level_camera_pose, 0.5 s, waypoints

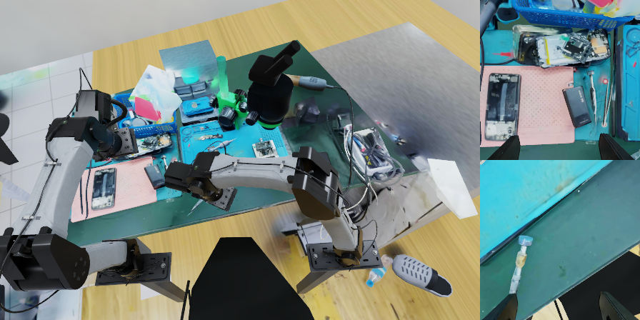R -78 757 356, 7 95 29, 91 6 -40, 70. L -344 631 447, -10 88 46, 97 -2 25, 66. Camera 837, -1 84 54, 100 1 0
R480689339507595529591506460070 L414658362490588546597498525066

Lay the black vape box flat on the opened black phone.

R528679349498593536600501502070 L423686365478589540587500548066
